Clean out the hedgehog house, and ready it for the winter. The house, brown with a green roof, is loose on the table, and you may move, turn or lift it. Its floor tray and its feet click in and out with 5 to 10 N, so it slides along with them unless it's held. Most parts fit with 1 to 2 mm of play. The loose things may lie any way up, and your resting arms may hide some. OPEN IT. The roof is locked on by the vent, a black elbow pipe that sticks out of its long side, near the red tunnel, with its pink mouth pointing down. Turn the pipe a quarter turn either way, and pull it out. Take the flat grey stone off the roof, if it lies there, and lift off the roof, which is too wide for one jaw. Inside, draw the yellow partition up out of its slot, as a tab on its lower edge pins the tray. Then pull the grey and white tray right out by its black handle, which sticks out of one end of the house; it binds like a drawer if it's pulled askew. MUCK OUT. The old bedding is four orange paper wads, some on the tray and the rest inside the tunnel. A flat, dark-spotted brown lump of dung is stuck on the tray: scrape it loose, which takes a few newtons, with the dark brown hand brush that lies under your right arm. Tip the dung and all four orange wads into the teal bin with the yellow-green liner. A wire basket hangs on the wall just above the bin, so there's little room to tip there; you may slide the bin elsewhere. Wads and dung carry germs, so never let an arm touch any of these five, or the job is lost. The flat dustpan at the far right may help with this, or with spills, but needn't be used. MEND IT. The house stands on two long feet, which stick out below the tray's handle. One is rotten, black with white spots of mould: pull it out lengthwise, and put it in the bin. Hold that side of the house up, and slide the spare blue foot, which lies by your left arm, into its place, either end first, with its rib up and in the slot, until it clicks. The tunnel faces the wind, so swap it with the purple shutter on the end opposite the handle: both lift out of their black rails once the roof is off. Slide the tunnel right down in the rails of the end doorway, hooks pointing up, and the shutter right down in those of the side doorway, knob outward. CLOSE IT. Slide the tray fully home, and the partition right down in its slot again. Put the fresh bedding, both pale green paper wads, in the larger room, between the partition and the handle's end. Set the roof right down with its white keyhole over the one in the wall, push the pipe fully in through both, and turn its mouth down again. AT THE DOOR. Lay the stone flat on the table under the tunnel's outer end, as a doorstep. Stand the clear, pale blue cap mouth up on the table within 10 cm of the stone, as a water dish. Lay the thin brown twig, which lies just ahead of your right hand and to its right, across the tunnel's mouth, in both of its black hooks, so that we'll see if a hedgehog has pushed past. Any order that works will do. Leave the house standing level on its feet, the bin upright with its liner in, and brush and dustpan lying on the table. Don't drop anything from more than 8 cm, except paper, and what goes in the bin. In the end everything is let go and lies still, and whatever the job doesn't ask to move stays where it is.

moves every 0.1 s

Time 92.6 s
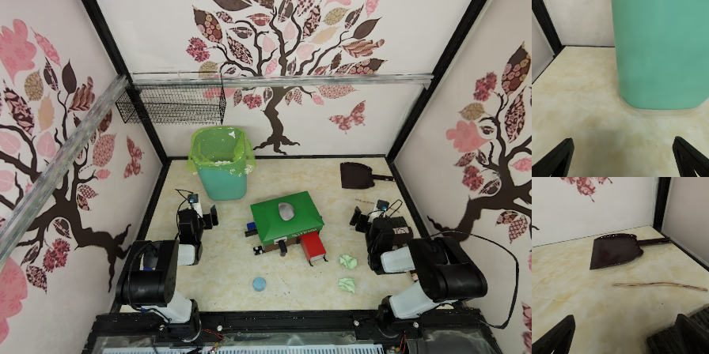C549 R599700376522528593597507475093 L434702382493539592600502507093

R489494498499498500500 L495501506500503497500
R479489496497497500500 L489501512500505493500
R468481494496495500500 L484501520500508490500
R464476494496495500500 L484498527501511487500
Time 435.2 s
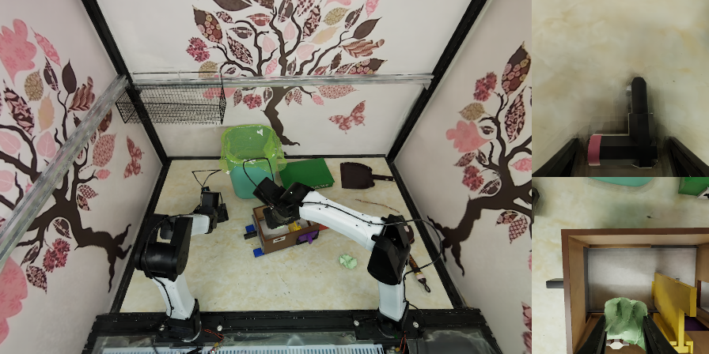C549 R508686358489593535595500531033 L441720387484577562597501524082

R499500502
hold
hold
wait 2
R499510500
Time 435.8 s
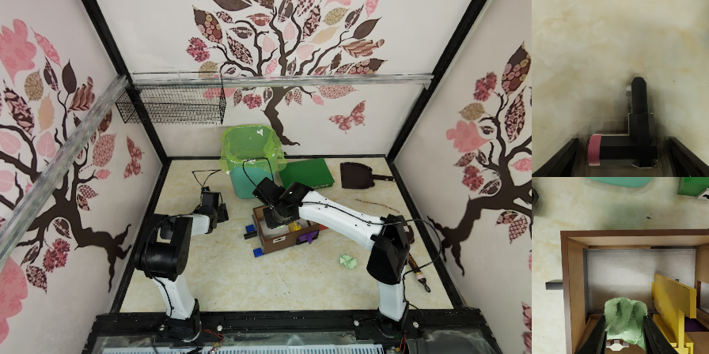C549 R508686358489593535595500531033 L441720387484577562597501524082

R499519500
R499533500
R500544498
R499540499
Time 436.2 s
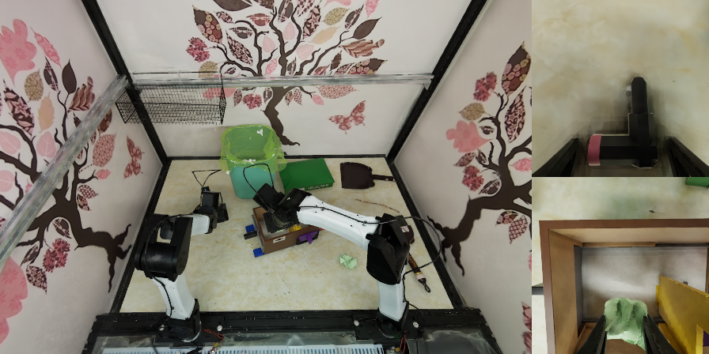C549 R508694358490593535595499531033 L441720387484577562597501524082

R497532500
R497520501
R498511500
R499507499500500501522
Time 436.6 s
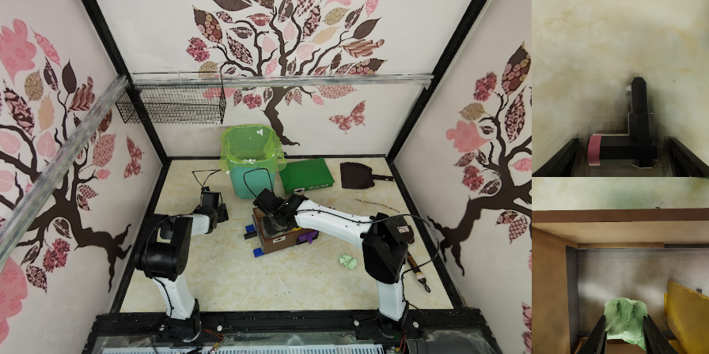C549 R507699359488593536595500531034 L441720387484577562597501524082

R501507497500500500522
R503508496499500499520
R503508496
R504506496
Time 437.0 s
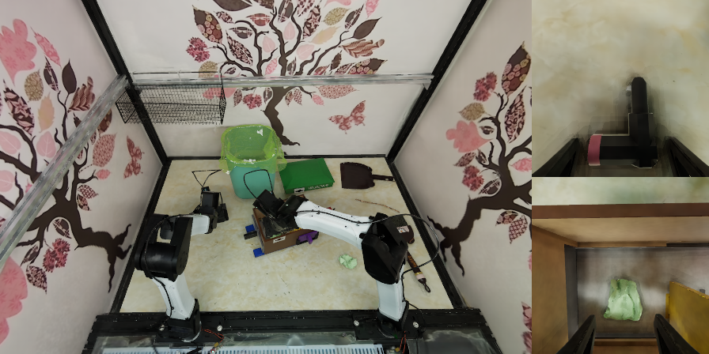C549 R507700359489593536595500531054 L441720387484577562597501524082

R502503498
R502490498
R501476499
R501454499
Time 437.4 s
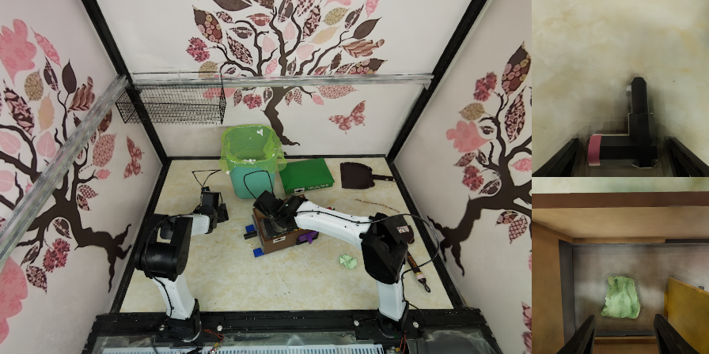C549 R508700358490593535595499530054 L441720387484577562597501524082

R501434499
R516440494499494500526
R535459487496490497526
R548476481493486494514
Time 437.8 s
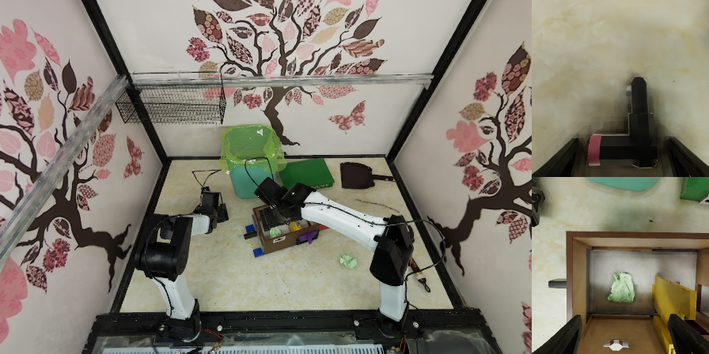C549 R510685358487593535594500534080 L441720387484577562597501524082

R552486480493485494500
R549492479494483496500
R547498476494481497500
R531496482496485499500
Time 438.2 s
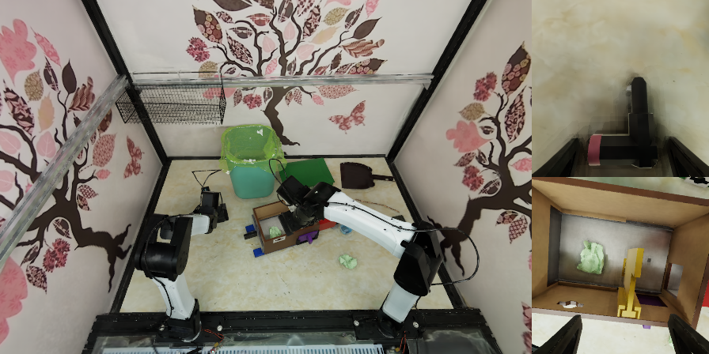C549 R526685353489595528589497545080 L441720387484577562597501524082

R529495485497486501500
R530497485498485502500
R538501481498484501500
R527496487500488503500
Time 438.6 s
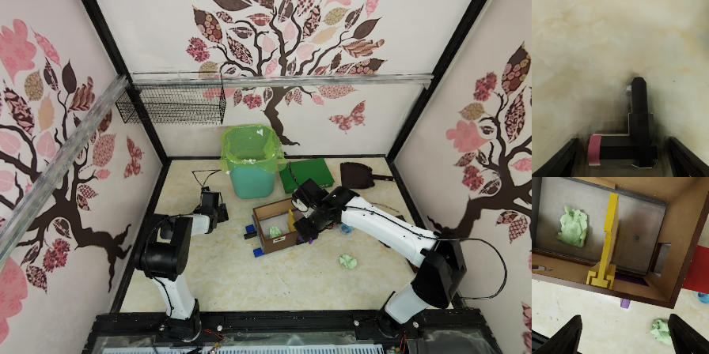C549 R537687348488597523584497554080 L441720387484577562597501524082

R524496488501487504500
R525499488501486504500
R534504483499485503500
R525499489500488503500
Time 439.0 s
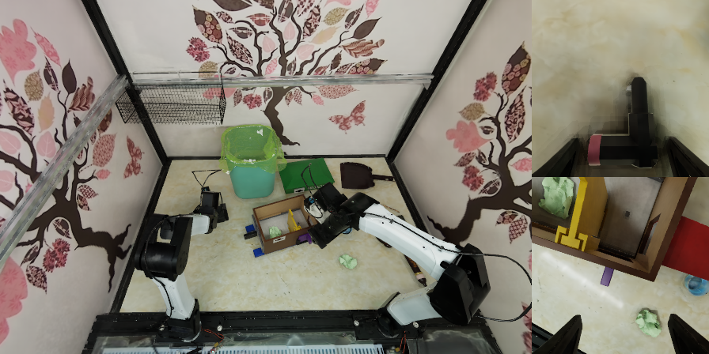C549 R548689345486597521579498561080 L441720387484577562597501524082

R523499488500487503500
R524502485500485503500
R533507480499484502500
R524503485499487502500
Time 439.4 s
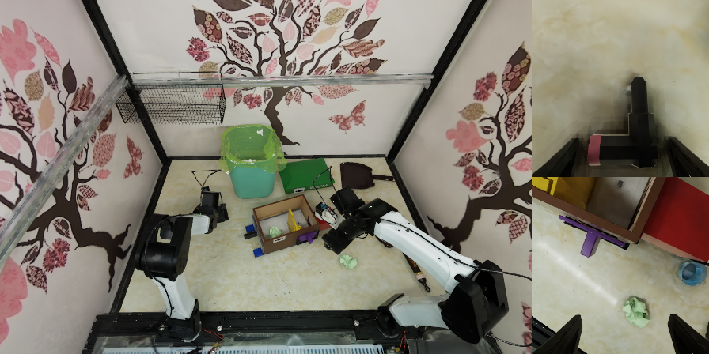C549 R558691341484597520574498567080 L441720387484577562597501524082

R522502485500485502500
R525505482498483502500
R534510478498482501500
R525505482498485502500
